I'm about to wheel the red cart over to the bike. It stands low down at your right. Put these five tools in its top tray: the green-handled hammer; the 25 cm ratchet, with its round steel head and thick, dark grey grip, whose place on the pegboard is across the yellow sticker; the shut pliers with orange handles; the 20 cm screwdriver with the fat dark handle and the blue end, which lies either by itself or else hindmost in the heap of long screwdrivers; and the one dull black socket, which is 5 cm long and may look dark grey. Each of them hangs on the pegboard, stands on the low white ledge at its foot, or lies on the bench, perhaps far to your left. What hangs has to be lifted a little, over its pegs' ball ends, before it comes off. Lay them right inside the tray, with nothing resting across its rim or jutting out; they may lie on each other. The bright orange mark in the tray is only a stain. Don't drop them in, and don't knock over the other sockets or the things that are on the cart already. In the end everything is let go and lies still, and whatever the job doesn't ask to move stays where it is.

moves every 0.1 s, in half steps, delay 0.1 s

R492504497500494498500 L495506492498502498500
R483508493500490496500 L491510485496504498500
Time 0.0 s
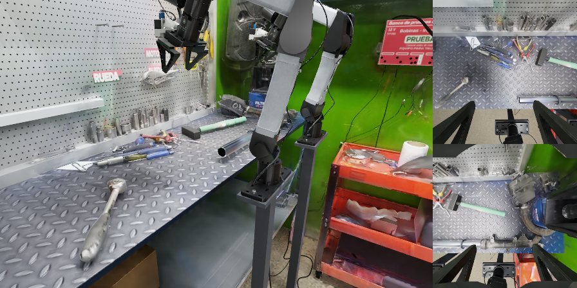C520 R550512552453584528556504583093 L473511438459587528554498584092

R459522485497476492500 L479524466490512495500
R440532479497466488500 L470538450485520491500
R415546471496452482492 L460552433481530486490
R401552464498442482492 L457560421479540486490
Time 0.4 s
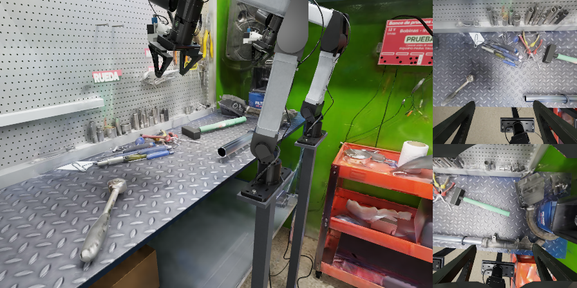C520 R541518548456588516543505590089 L468517429465591523556501583087

R390554461501436484483 L452564412479548486476
R388550459503434486486 L452562408479552488481
R386550454505432488484 L451564402481556488478
R381554450503432490490 L449562396481558490486
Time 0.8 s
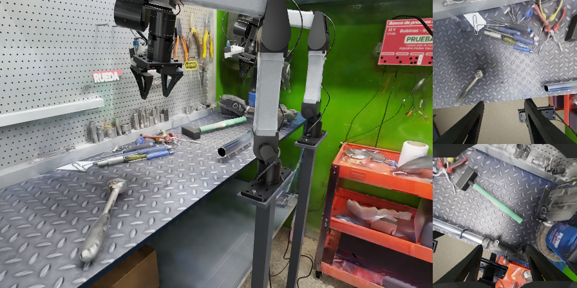C520 R524530540466594499510504599067 L460530413480596517569501572057

R381560446503430492500 L446558386481560494494
R381564446503430494500 L444558380482562496500
R384570440504428496500 L443560372482564496500
R384574436504428498500 L443564368480564498500
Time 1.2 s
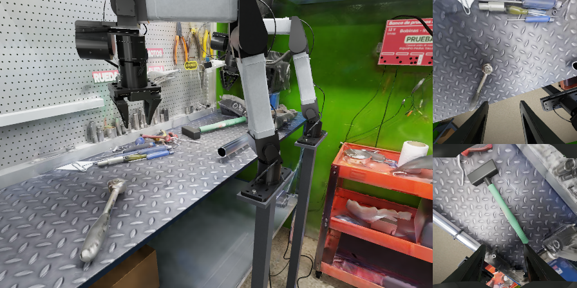C520 R503546530478597488470505595063 L451545390494599513586498550051

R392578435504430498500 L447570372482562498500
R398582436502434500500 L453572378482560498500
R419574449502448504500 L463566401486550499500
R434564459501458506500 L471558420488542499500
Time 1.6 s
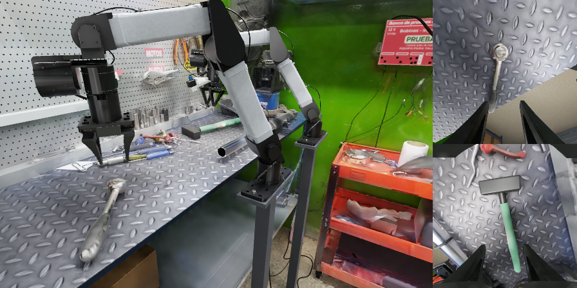C520 R490560522486598484445506583063 L445558373500600508595498530051

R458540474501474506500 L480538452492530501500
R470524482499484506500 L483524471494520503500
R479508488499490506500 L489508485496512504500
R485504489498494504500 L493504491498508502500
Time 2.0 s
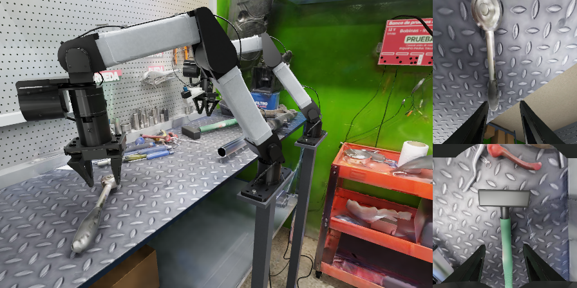C520 R486566519487598483437505578063 L443563368500600504598499520051

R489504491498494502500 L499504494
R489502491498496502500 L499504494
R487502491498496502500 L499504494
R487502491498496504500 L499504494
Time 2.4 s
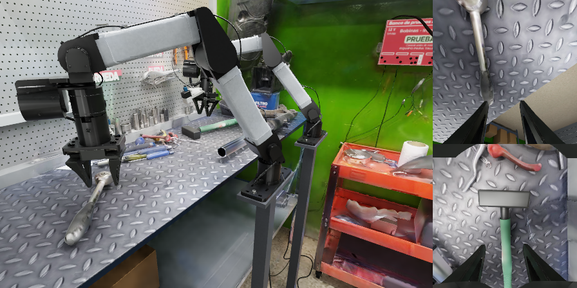C520 R485566519487598483437505577063 L443563368500600504598499518051

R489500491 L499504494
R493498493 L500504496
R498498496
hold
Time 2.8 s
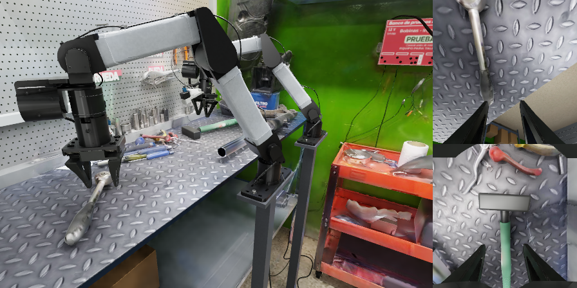C520 R484566518486597482436504576063 L443563367500600504599499517051

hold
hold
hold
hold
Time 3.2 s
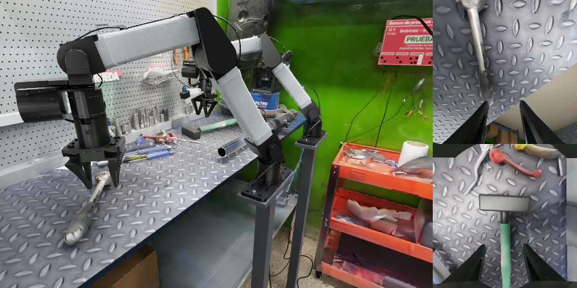C520 R484566518485597482435504576063 L443564367501600504599499517051

hold
R498508498 L487498509
R496516494 L475498518
R491540487500498498500 L449498540
R490564481 L427494560
R494582480497500490500 L429510566
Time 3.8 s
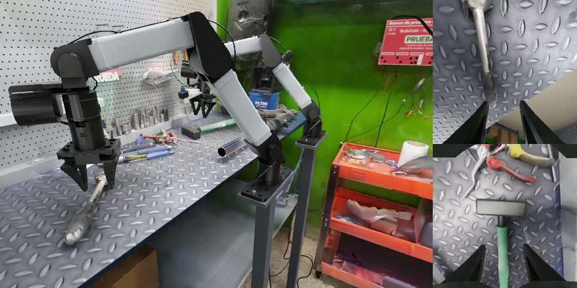C520 R480568517481597483434501575063 L437565370501600504599498516051

R503592484497500488500 L442530555
R505580490499502490500 L469554531500492502500
R509564491499504490500 L481568516500492502500
R509546493499504492500 L499568514502494498500
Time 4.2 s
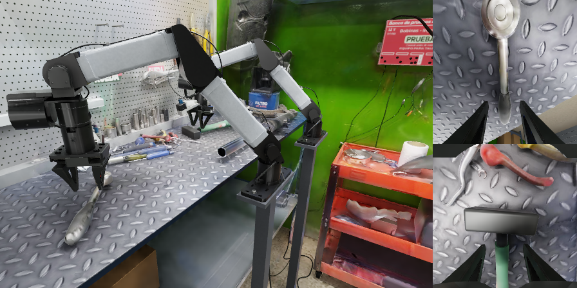C520 R479580515483597482433502574063 L429573375498600503599502517051

R510536495499504492500 L510568517503498494500
R512528499499504492500 L510550517501498494500
R512526499499504492500 L510532517
R510522499499504494500 L507516515
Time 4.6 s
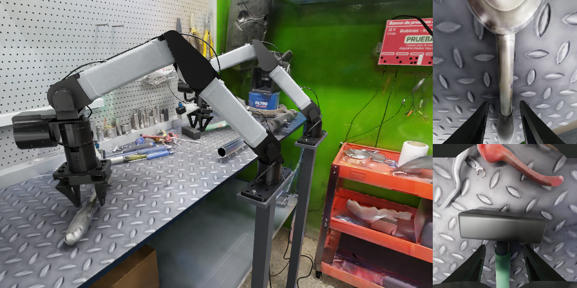C520 R479581515483597482433503574063 L430582375499600503598500518051

R512522499499504494500 L505510516
R512522499499504492500 L505506516
R512520499499504492500 L503506516
R510516499499504494500 L503504514
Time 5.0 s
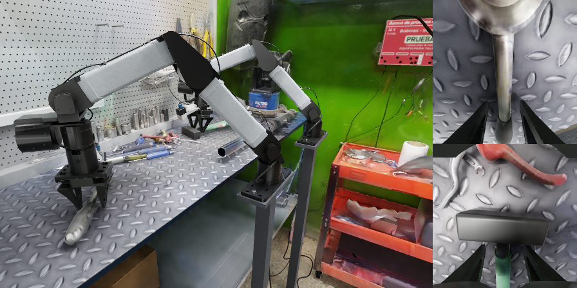C520 R479583515484597482434503575063 L430582376500600503598499518051

R508510499 L501502508
R506506499
hold
hold
